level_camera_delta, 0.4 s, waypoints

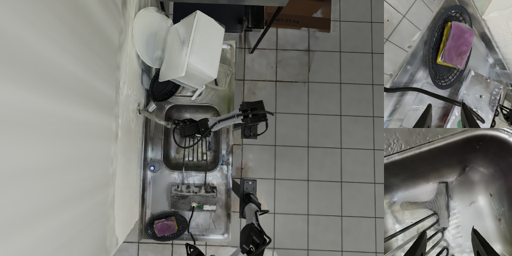R -37 1304 97, -44 89 10, 32 5 95, 50. L -16 1206 -517, -56 74 36, -41 -63 66, 32. Camera 1480, 0 100 8, 100 0 0

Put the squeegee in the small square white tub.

R461596494495485494501 L500500500500500500501
